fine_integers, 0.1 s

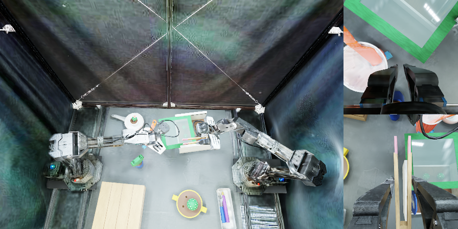R 118 -144 260, -8 62 -78, 99 16 3, 24. L 136 60 127, 22 -20 -96, -69 -73 0, 8. Camera -210 -10 1220, 43 -1 -90, 2 -100 2
11841,-14352,26032,-16600,-19651,-6181,2432,13588,6030,12704,27913,-11142,4212,795

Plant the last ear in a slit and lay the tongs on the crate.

9986,-12043,28197,-16320,-19813,-6613,2056,14291,5623,12457,28110,-10492,4407,755
